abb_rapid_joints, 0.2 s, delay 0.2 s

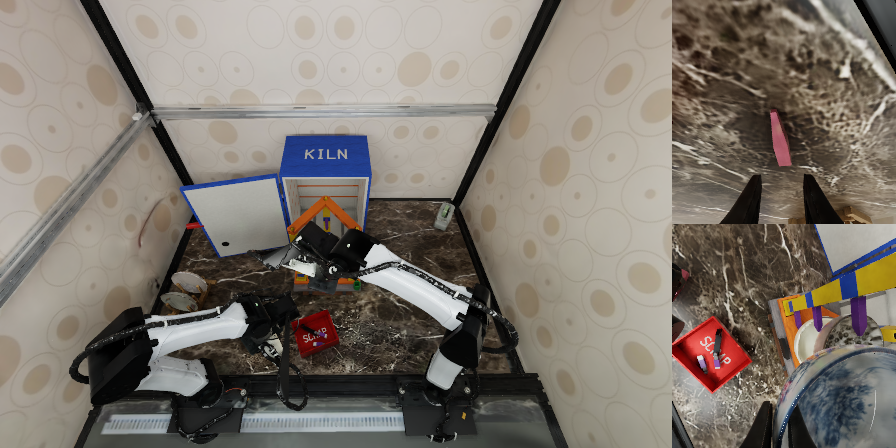R joints 58 95 99 -69 11 -22, 230 6 252, 36 26 -89, 92 -26 30, 10. L joints -56 77 39 -54 -14 82, 138 180 49, 18 17 -97, -67 75 1, 31. Camera -145 -36 907, 64 0 -77, -1 -100 0
T_ROB_R: MoveAbsJ [58.4,95.5,99.4,-69.0,11.2,-22.0], vmax, fine, tool0;
T_ROB_R: g_MoveTo 9.6;
T_ROB_L: MoveAbsJ [-56.2,77.2,38.6,-54.4,-14.5,82.2], vmax, fine, tool0;
T_ROB_L: g_MoveTo 30.8;

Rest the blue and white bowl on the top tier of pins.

T_ROB_R: MoveAbsJ [52.3,100.8,106.1,-69.2,6.6,-29.9], vmax, fine, tool0;
T_ROB_R: g_MoveTo 2.9;
T_ROB_L: MoveAbsJ [-55.7,80.8,34.2,-45.7,-13.9,82.9], vmax, fine, tool0;
T_ROB_L: g_MoveTo 31.9;
